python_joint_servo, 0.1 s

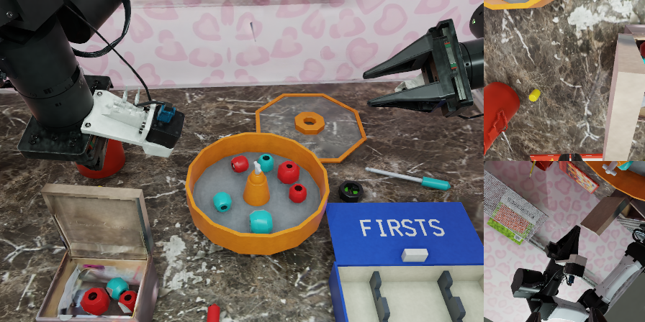R joints -4 108 96 -82 -74 47, 355 -172 257, 5 96 -27, -79 -12 -60, 32. L joints -26 94 94 -79 -4 73, 302 171 205, 20 -2 -98, -97 14 -20, 1. Camera -56 19 543, 71 -4 -70, -6 -100 0
right.servo_j([-0.070, 1.883, 1.678, -1.435, -1.292, 0.824])
right.gripper.move(0.032)
left.servo_j([-0.454, 1.644, 1.648, -1.382, -0.071, 1.270])
left.gripper.move(0.001)

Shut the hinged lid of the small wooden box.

left.servo_j([-0.454, 1.645, 1.648, -1.381, -0.072, 1.270])
